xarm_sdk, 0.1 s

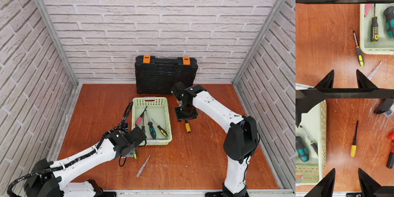R 356 -133 130, 14 -7 -99, 17 -98 10, 51. L 201 181 109, 40 15 -90, 4 -99 -15, 52. Camera -129 64 891, 64 0 -77, -1 -100 0
right.set_servo_cartesian([355.6, -133.0, 130.3, 174.4, -7.4, 10.8])
right.set_gripper_position(473)
left.set_servo_cartesian([201.5, 181.0, 108.6, -170.7, -23.7, -1.6])
left.set_gripper_position(480)

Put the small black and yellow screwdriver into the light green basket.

right.set_servo_cartesian([370.1, -156.9, 107.9, 180.7, -5.1, 4.1])
right.set_gripper_position(475)
left.set_servo_cartesian([192.2, 154.5, 93.6, -173.5, -34.0, 8.7])
left.set_gripper_position(484)
